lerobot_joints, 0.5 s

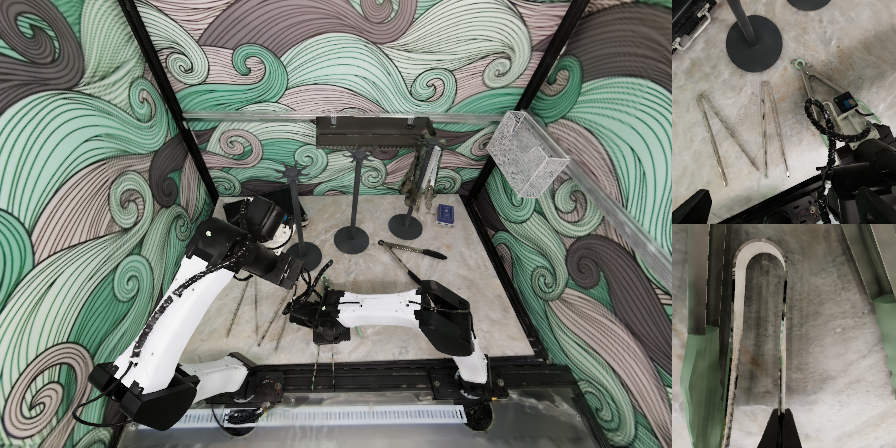R joints 74 120 87 -56 7 71, 130 70 29, 14 -2 -99, 5 -100 2, 2. L joints -29 69 91 -89 -2 -4, 199 199 298, 36 -16 -92, -41 -91 0, 94. Camera -147 74 865, 65 -2 -76, -2 -100 1
{"right_j1.pos": 73.9, "right_j2.pos": 120.0, "right_j3.pos": 87.1, "right_j4.pos": -56.0, "right_j5.pos": 7.1, "right_j6.pos": 71.1, "right_grip.pos": 2, "left_j1.pos": -28.7, "left_j2.pos": 69.2, "left_j3.pos": 91.1, "left_j4.pos": -88.8, "left_j5.pos": -1.7, "left_j6.pos": -4.2, "left_grip.pos": 100}

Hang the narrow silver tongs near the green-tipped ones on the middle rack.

{"right_j1.pos": 71.6, "right_j2.pos": 86.4, "right_j3.pos": 72.7, "right_j4.pos": -52.0, "right_j5.pos": 15.1, "right_j6.pos": 57.8, "right_grip.pos": 0, "left_j1.pos": -28.7, "left_j2.pos": 69.2, "left_j3.pos": 91.1, "left_j4.pos": -88.8, "left_j5.pos": -1.7, "left_j6.pos": -4.2, "left_grip.pos": 100}
